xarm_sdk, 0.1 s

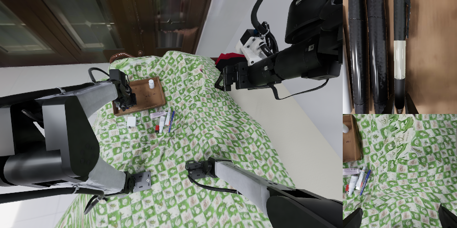R 278 -233 326, 46 1 -89, 0 -100 -1, 92. L 411 182 42, 30 2 -95, 4 -100 0, 12. Camera 89 17 568, 39 -13 -91, -15 -99 7
right.set_servo_cartesian([277.6, -233.4, 325.6, -179.4, -27.3, 0.0])
right.set_gripper_position(849)
left.set_servo_cartesian([411.0, 181.8, 42.3, -179.9, -17.6, 2.4])
left.set_gripper_position(108)

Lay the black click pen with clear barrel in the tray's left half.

right.set_servo_cartesian([277.7, -233.4, 325.8, -179.3, -27.4, -0.1])
right.set_gripper_position(850)
left.set_servo_cartesian([409.8, 179.2, 34.6, -180.0, -17.4, 1.5])
left.set_gripper_position(54)
